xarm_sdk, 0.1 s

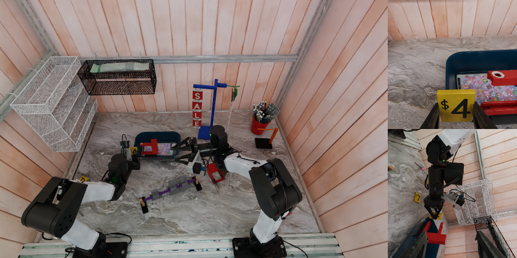R 304 8 229, -9 99 -7, 30 9 95, 60. L 399 227 106, 93 -3 -36, -4 -100 0, 39. Camera -114 -51 893, 64 -2 -77, -3 -100 0
right.set_servo_cartesian([304.5, 7.8, 229.4, 94.2, -17.6, -176.0])
right.set_gripper_position(559)
left.set_servo_cartesian([398.8, 227.3, 105.5, 179.4, -69.0, -1.4])
left.set_gripper_position(365)

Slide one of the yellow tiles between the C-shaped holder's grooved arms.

right.set_servo_cartesian([304.5, 7.8, 229.3, 94.2, -17.6, -176.0])
right.set_gripper_position(560)
left.set_servo_cartesian([406.2, 217.8, 110.4, 179.3, -70.8, -0.3])
left.set_gripper_position(319)
